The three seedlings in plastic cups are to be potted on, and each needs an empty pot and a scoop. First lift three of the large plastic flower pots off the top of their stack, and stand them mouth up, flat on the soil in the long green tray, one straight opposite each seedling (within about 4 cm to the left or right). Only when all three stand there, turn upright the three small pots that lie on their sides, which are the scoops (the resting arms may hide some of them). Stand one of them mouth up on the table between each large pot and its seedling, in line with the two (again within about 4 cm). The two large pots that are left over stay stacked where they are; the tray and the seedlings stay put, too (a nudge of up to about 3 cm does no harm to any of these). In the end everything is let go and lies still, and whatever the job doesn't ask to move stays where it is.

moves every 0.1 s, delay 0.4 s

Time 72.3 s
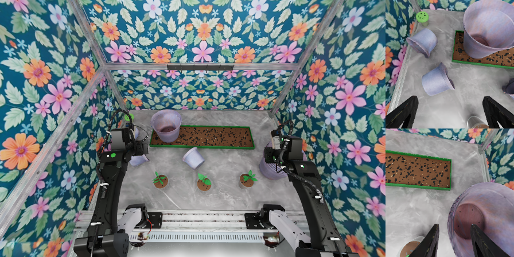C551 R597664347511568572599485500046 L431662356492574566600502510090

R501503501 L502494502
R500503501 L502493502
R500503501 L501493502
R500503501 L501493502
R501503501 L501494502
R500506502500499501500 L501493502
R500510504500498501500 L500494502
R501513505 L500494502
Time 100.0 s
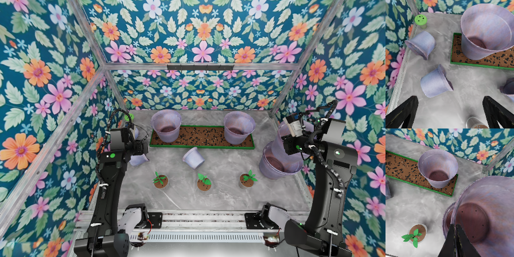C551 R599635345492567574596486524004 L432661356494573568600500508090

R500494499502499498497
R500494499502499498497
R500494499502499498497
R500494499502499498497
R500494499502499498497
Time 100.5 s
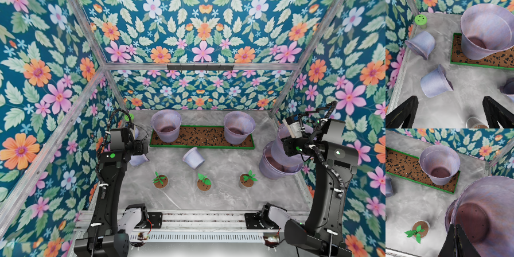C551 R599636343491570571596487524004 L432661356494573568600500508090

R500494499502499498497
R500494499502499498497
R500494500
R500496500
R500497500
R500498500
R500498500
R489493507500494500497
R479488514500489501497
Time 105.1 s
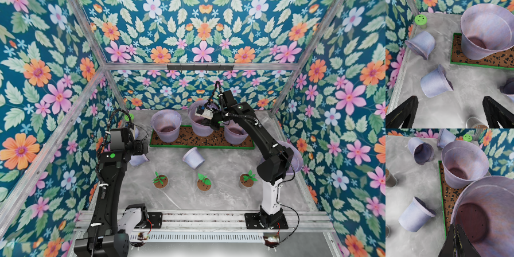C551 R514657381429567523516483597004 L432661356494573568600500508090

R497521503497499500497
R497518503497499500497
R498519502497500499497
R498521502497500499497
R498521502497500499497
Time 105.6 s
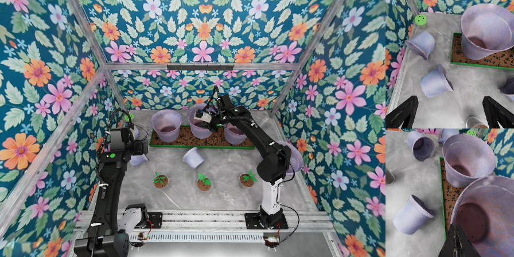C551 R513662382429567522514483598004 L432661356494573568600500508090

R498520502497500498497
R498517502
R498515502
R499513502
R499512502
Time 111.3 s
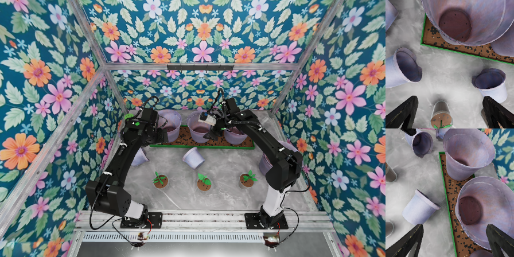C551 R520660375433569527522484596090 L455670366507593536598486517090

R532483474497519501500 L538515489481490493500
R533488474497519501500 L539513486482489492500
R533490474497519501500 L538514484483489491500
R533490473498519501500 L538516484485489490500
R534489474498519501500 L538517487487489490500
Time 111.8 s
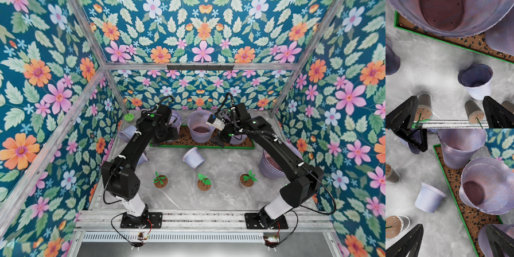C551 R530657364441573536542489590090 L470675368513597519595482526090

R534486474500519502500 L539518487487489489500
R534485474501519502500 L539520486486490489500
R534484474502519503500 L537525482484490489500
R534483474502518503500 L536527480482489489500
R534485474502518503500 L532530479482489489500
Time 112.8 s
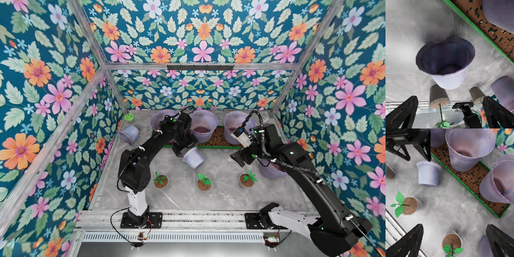C551 R555653339460575552574494567090 L498689359536593496581471552090

R514508496494512498500 L503510492494498500500
R511508499495510498500 L502508492494499501500
R509506500496509499500 L500508491494499501500
R507503502498507499500 L500508490494500502500
R506502502498506500500 L499508490494500502500
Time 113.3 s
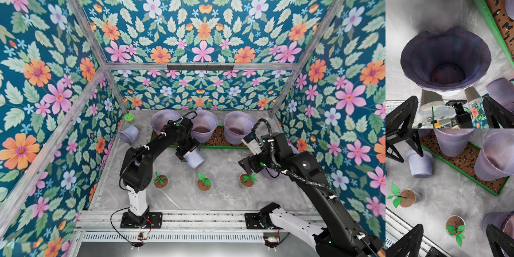C551 R564655331470580552585497553090 L502696357541591491575472560090

R505502502499506500500 L499508490494500502500
R504503501498506500500 L499508491494500502500
R504504501498506500500 L499508490494500502500
R502501502499505501500 L499508490494500502500
R501499503500503501500 L499508491494500502500
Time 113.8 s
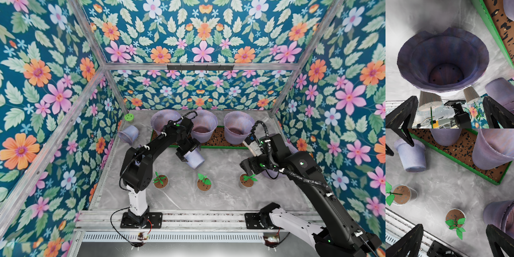C551 R566659330476584548588498547090 L502696357542590492574471561090

R501496503501503501500 L499508491494500502500
R500495504502502501500 L499508490494500502500
R500495504502502501500 L499508490494500502500
R500494504503502501500 L499508491494500502500
R500494504503502501500 L499508491494500502500
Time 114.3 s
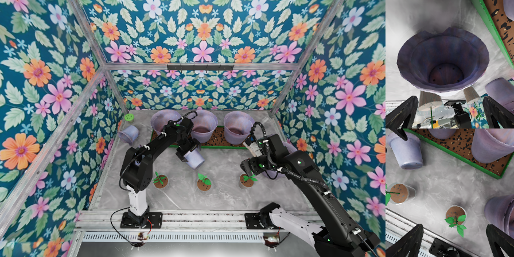C551 R567662329479587545590499544090 L502696357542590492574471561090

R500494504503502502500 L499508491494500502500
R500494504503502502500 L499508491494500502500
R500494504503501502500 L499508491494500502500
R499494504503501502500 L499507491494500501500
R499494504503501502500 L499504492496500501500
R499494504503501502500 L499502494
R499494504503501502500 L498501496
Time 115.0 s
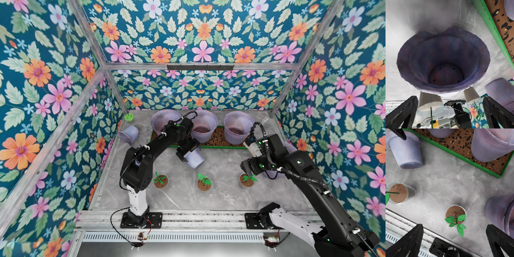C551 R568662329480587545590499543090 L502697357542590491574472561090

R499493504503501502500 L498501496
R499493504503501501500 L498501496
R499493504503501501500 L498501496
R499493504503501502500 L498501497
R500493505503502502500 L498500497
R499493504503501502500 L498500497
R499493504503501502500 L498500497
R499493504503501502500 L498500497
R499493504503501502500 L498500497
R499493504503501502500 L499500497
R499493504503501502500 L499500498
R499493504503501502500
R499493504503501501500
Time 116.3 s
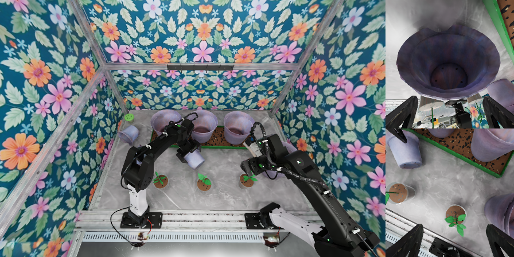C551 R568662329480587545590499543090 L502698355541590488574474562090

R499494504503501501500
R499494504503501501500
R498494504503500502500 L502502498
R498494503503500501500 L505506496501500501500
R498494503 L509511495
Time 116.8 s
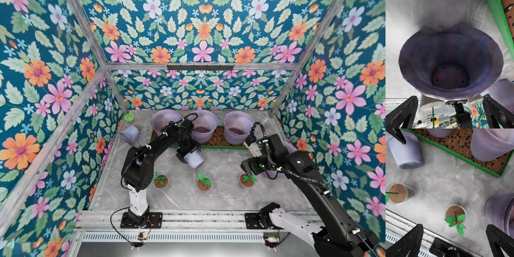C551 R568662329480587545591499542090 L502698355541591488574475562090

R499494503 L511512497503500500500
R499494503 L509509502504499499500
R498494503 L507508505505498499500
R498494503 L506505507505498499500
R498494503 L506506505505499500500
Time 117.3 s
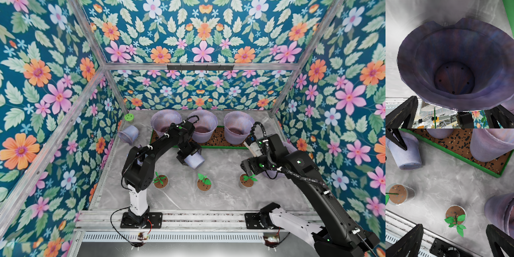C551 R568662330480587545591499542090 L503701352539591485575478562090

R499494503 L504506503503499501500
R498494503 L502506502
R498494503 L501506503502500501500
R498494503 L501507504502500500500
R499494503 L500507504
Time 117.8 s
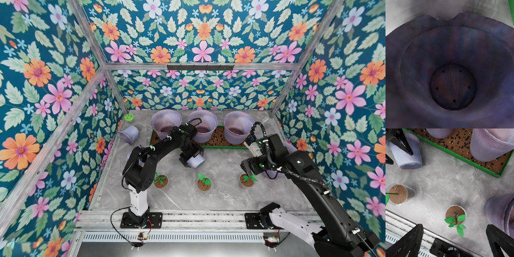C551 R568662330480587545591499542090 L507705352542590487574475562090

R499494503 L500506504
R498494503 L500504504
R498494503 L500503504
R498494503 L500503504
R498494503 L500503504
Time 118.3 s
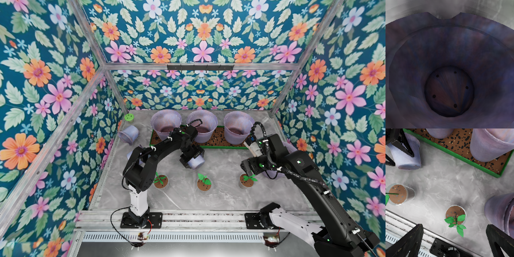C551 R568662330480587545591499542090 L507706351542590487574474562090

R498494503 L500503504
R499494503 L500503504
R499495503 L500502504
R499495502 L499502503
R499495502 L499502502
R499495502
R499495503
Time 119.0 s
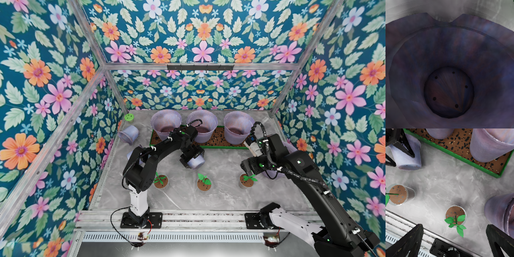C551 R568662330480587545591499542090 L507706352542590488574474562090

R499495503
R499495502
R499495502
R499495502
R499495502 L500500500500500500495
R499495502 L500500500500500500495
R499496502 L500500499500500500491
R499497502 L500500499500500500495
R499498501 L500500499500500500495
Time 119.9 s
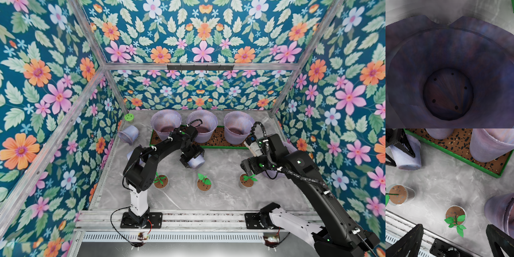C551 R568662330480587546591499542090 L507707352542590489574474562089

L501490501500500500495
L502479502500500500506
L504465504
L507452507
L505462504
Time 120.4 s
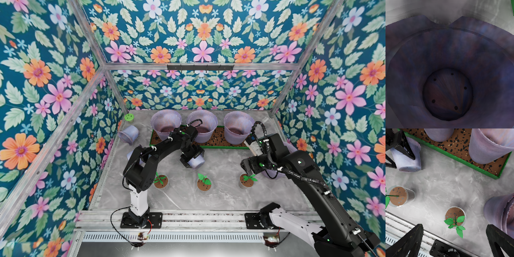C551 R568661330480586547591499541090 L507707352542590489574474562088

L501478499
L498493494497500501500
L499495495
L501494498
L502494500
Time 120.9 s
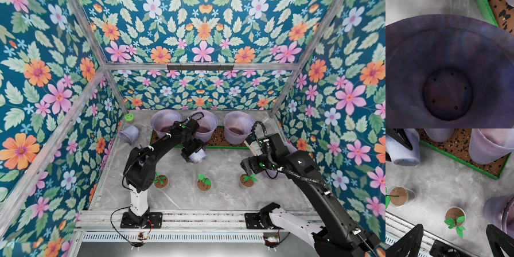C551 R568661330480586547591499542090 L509696355543590491574471561088

L502494500
L503494501
L503494501
L503494501
L503494501
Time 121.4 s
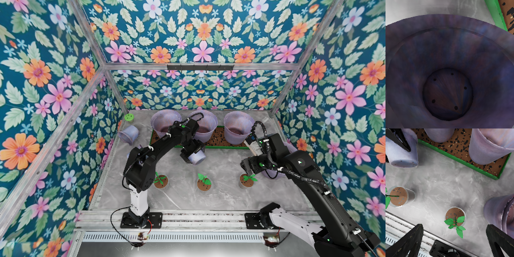C551 R568660330480586547591499542090 L508696354541591489574474562088

L503494501
L503494501
L515492498503508497500
L527491494506515496500
L537490491508521494500
L540490490509524492500
L539491494510525491500
L539491497511525490500
L540492498512525490500
L540493498513525489500
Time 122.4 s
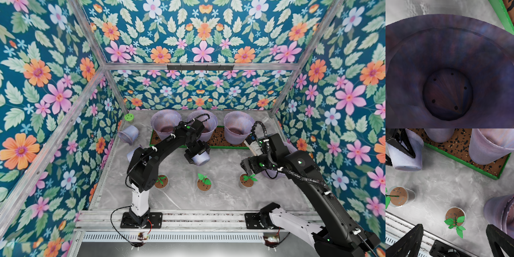C551 R568660330479586547591499542090 L515695351541590486581471551088

L541494499514525488500
L540494501514525488500
L541494504515525488500
L541494505515525487500
L540494505516525486500
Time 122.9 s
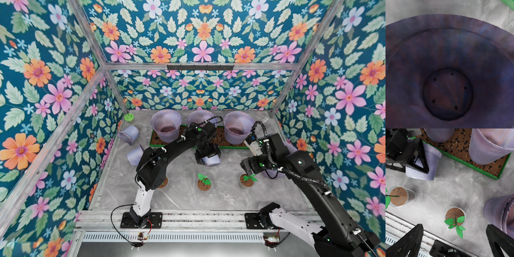C551 R568660330479586547591499542090 L530695348543589484589460521088

L540495505516524486500
L539494507517524485500
L540494508518524485500
L539494509518524484500
L538493510519523483500
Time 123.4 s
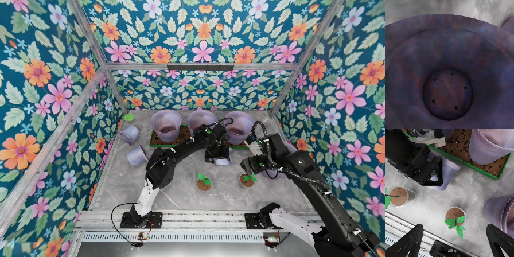C551 R568660330479586547591499542090 L544696348547586484586451489088

L536494509519523483500
L535494509520523482500
L534495510520523482500
L532497510520523481500
L529496512521522480500
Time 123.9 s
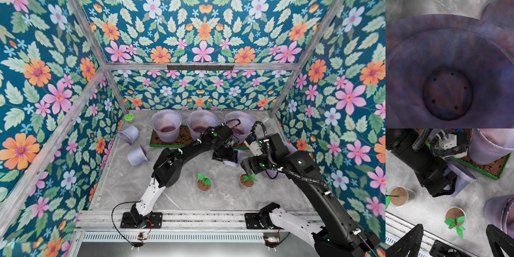C551 R568660330479586547591499542090 L556698350554583485573445459088

L527495515522521480500
L523496516522520480500
L521499518522519480500
L519501516523518480500
L516502517523517480500
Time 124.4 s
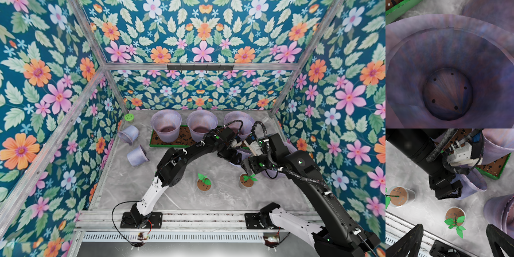C551 R568660330479586547591499542090 L565700352562577487552446433088

L513501519524517479500
L512500520525516478500
L510502520526515478500
L509504518526515478500
L508504515526513480500
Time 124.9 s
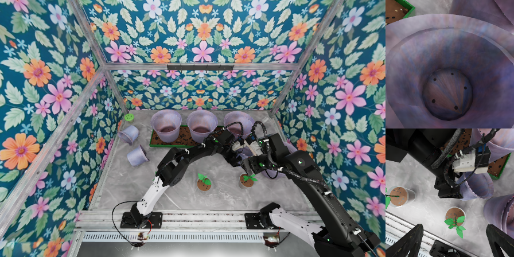C551 R568660330479586547591499542090 L571703354572568488528456415088

L507504513526512481500
L506502511521509484500
L506500510516507487500
L504498509512504490500
L502499507509503492500
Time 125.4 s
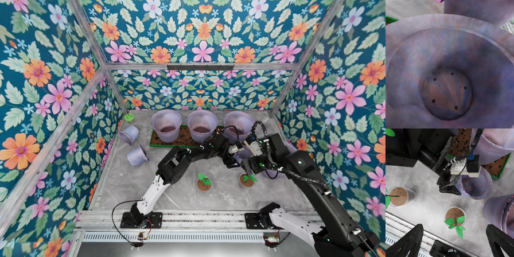C551 R568660330479586547591499542090 L571710357581558492508474404088

L501501506507502494500
L500503506505502496500
L500505505504501497500
L499508504503501498500
L498508504
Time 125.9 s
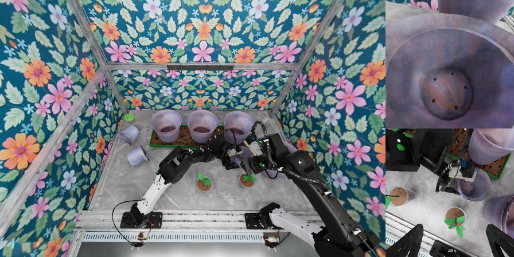C551 R568660330479586547591499542090 L573713358585552494501487401088

L498508503
L498507503
L497507503
L497507503
L497507503
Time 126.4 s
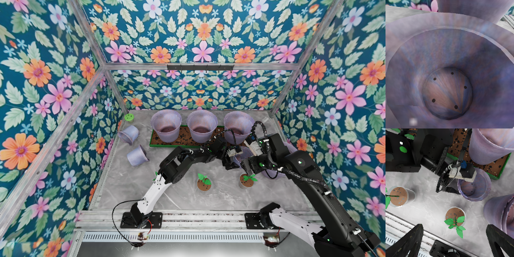C551 R568660330479586547591499542090 L573714358586550495501489401088

L497507503
L497507503
L497506503
L497506502
L497505502
L497504502
L497504502
L497504502
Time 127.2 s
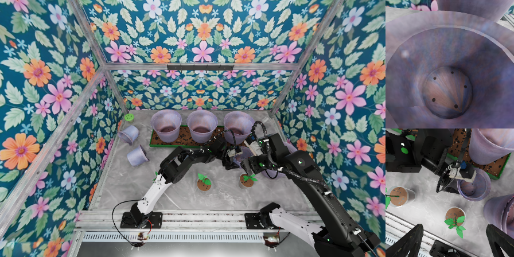C551 R568660330479586547591499542090 L573714358587550495500490400088

L497504502
L497504501
L497504501
L497504501
L497504501
L497504501
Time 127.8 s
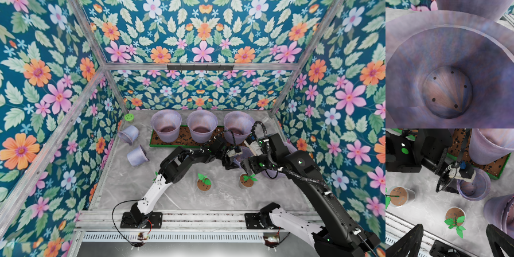C551 R568660330479586547591499542090 L573715358587549495500491400088

L498504501
L498503500
L499503500
L499503500
L499503500
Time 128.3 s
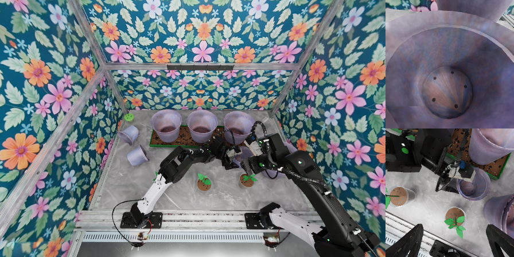C551 R568660330479586547591499542090 L573715359587549495499491400087

L499503500
L499503500
L499503500
L499503500
L499503500
L499503500499499508514
L499503500500499515500
L498501499500499521500
L500492498501501521500
L495478497503501514500
L493464494504502505500
L486447493506503498500
L479431494506503494500
L473429495506503494500
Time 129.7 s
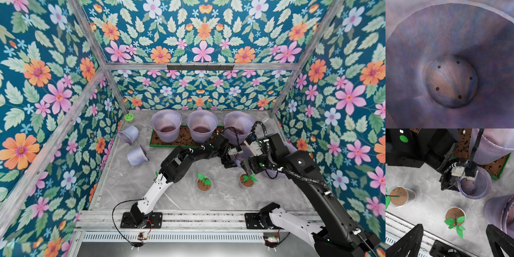C551 R568660330479586547591499542090 L570718362576565497505490401090

L471430502507501494500
L469439504507499498500
L468449502507498503500
L467454499506498506500
L465454498506498507500
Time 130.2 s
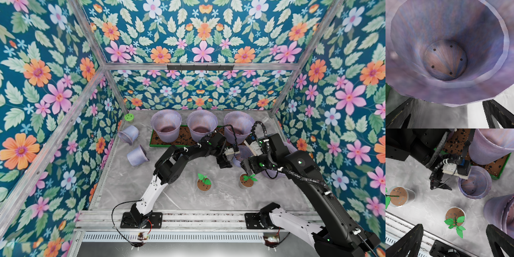C551 R568660330479586547591499542090 L560712359569572496505490401090

L462454498506498507500
L460454497505498507500
L459456497505498507500
L459458496505498507500
L459460495505498507500
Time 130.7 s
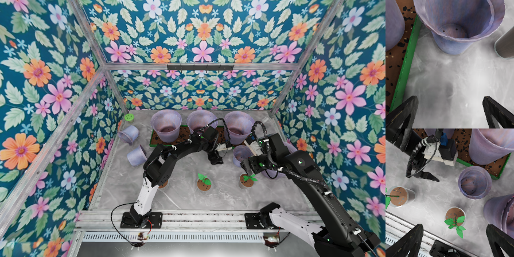C551 R568660330479586547591499542090 L545704360560580500510492401090

L459461495504497507500
L458463496504497507500
L458464497504497507500
L458465497504497507500
L458466496504498507500
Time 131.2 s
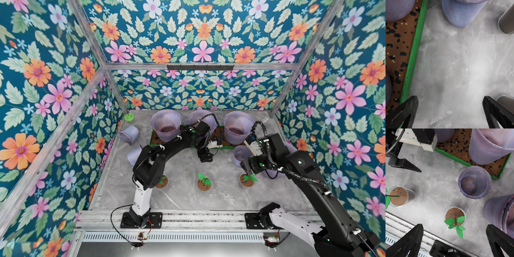C551 R568660330479586547591499542090 L528698360547588502517493402090

L458465497504498507500
L458465498505498507500
L458465499505497507500
L459464500506497506500
L460463500506497506500
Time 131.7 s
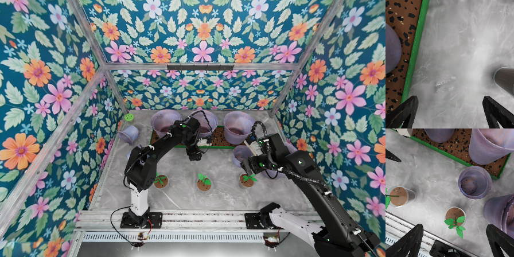C551 R568660330479586547591499542090 L509695360533595502524494403090

L460463501507498506500
L460463501507498507500
L460463502507498507500
L459465502507498508500
L459467501506497508500
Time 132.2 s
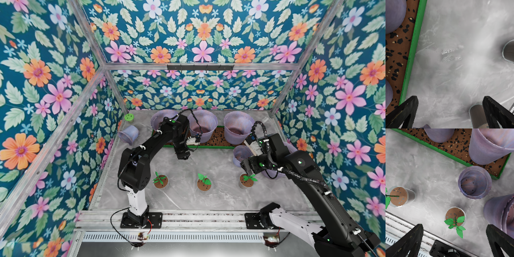C551 R568660330479586547591499542090 L491693360518598500531494405090

L458472501504497509500
L459476501503498509500
L459479501502498510500
L459484501501498510500
L458486500501498510500
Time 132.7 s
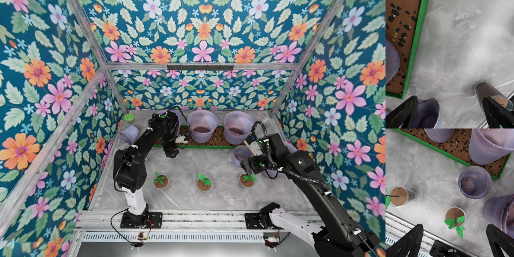C551 R568660330479586547591499542090 L473690361504600498537496407090

L458488500500498511500
L457489501501497511500
L457489502502497511500
L457490506505497511500
L458491509507497512500
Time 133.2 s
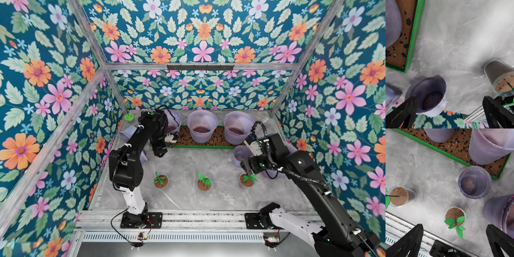C551 R568660330479586547591499542090 L454689361490599493542498409090

L458496508507497512500
L460499507506496512500
L472497506506498509500
L477498506506498508500
L481500505505499506500
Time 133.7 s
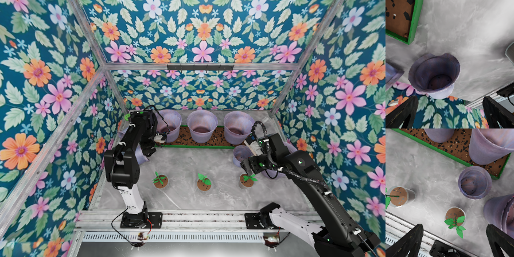C551 R568660330479586547591499542090 L436690361477597491548503412090

L481501504505498506500
L483499504505498505500
L489500504505499504500
L494500504504500502500
L497500503504500501500
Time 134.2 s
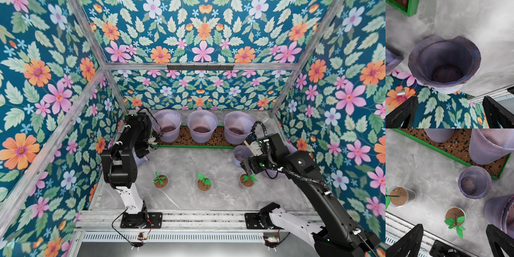C551 R568660330479586547591499542090 L425694361467594489551508415090

L497500503504500501500
L498500502504499501500
L498500502504499501500
L498498503504499501500
L499495505505499501500
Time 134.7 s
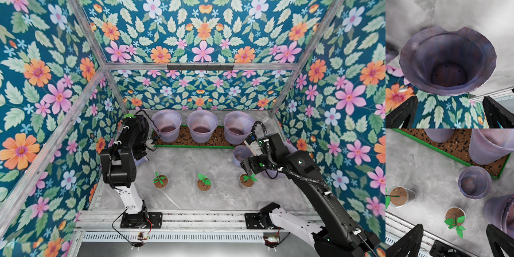C551 R568660330479586547591499542090 L420697360464593487553508415090

L499493506505500501500
L500492505505500500500
L500492505505500500500
L501492505504500500500
L501492505505500500500
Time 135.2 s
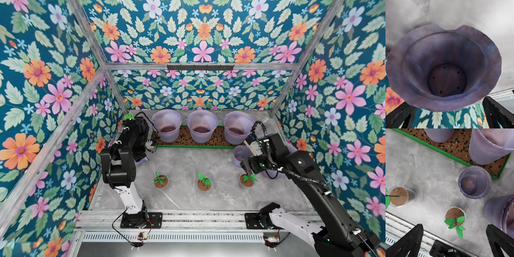C551 R568660330479586547591499542090 L419700358464592486553508416090

L502492505505500500500
L502492505505500500500
L502492504505500500500
L502492504505500500500
L502492504504500500500
L502491505505500500500
L502491505505500500500
L496497503504500500500
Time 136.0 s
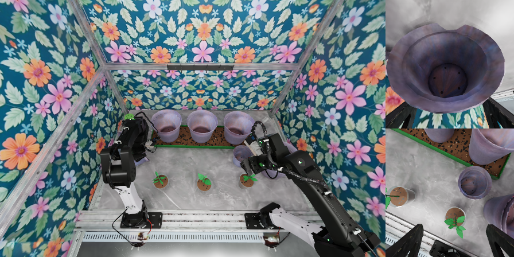C551 R568660330479586547591499542090 L419700359464592486553508416090

L492502502503500499500
L492502501503499499500
L493503503504500499500
L497503505505501499500
L497503506505501499500
L497501507506500499500
